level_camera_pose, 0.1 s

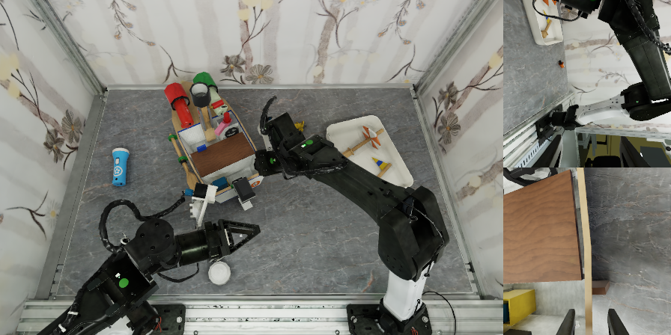R 27 758 388, -42 85 32, 89 31 34, 28. L -4 590 151, 94 18 28, 21 -97 -10, 54. Camera 858, 0 89 45, 100 0 0
R507689347458585532589531534028 L499648288594518528521403490054

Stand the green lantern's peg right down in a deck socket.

R507690346459586530589531533029
